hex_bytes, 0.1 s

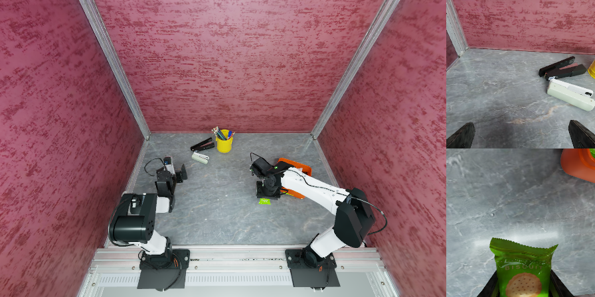R 203 784 371, 3 99 12, 99 -1 -11, 41. L -244 778 526, -6 28 96, 100 -5 7, 92. Camera 893, 1 77 64, 100 -1 0

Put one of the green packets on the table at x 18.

78877B8258128017C294A800800800800800800000
